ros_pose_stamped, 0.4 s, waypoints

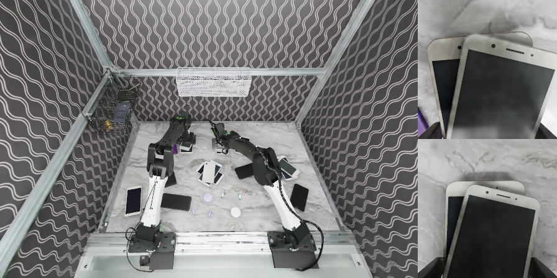R 531 -26 28, 53 -1 -85, 2 -100 2, 77. L 533 192 39, 22 -4 -98, -6 -100 3, 78. Camera -116 61 900, 62 -1 -78, -1 -100 0
right_pose: {position: {x: 0.5311, y: -0.0256, z: 0.0279}, orientation: {x: 0.961, y: 0.014, z: 0.278, w: 0.009}}
right_gripper: {position: 0.0766}
left_pose: {position: {x: 0.5334, y: 0.1921, z: 0.0387}, orientation: {x: 0.993, y: -0.028, z: 0.110, w: 0.016}}
left_gripper: {position: 0.0778}

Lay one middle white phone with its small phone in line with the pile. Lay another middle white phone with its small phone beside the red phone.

right_pose: {position: {x: 0.5334, y: -0.0245, z: 0.0373}, orientation: {x: 0.958, y: 0.011, z: 0.286, w: 0.004}}
right_gripper: {position: 0.0361}
left_pose: {position: {x: 0.5370, y: 0.1959, z: 0.0378}, orientation: {x: 0.992, y: -0.018, z: 0.121, w: 0.005}}
left_gripper: {position: 0.0374}
